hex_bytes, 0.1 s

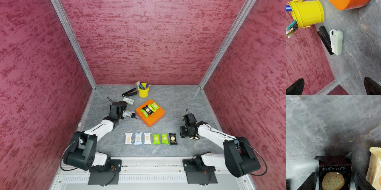R 339 878 350, 4 97 24, 99 -1 -15, 56. L -145 767 513, 15 55 82, -26 82 -50, 91. Camera 893, 1 77 64, 100 -1 0

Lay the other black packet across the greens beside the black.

8077FF80580080080061E800800800800800800009
